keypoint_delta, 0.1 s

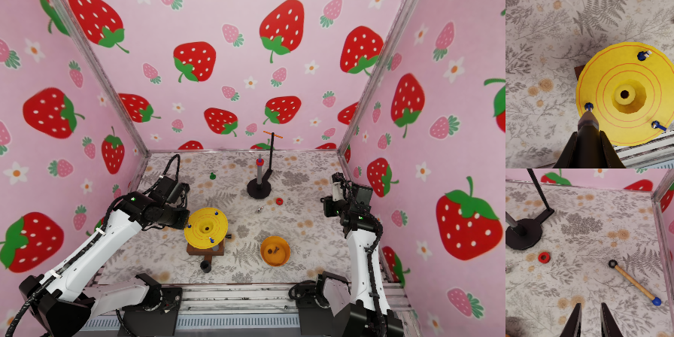R 286 690 419, -9 66 75, 99 0 11, 20. L -258 694 340, 9 94 33, 96 0 -26, 22. Camera 898, -1 77 64, 100 1 0

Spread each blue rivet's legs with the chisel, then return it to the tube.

R500500500496500499505500500 L501498502492499503512499498
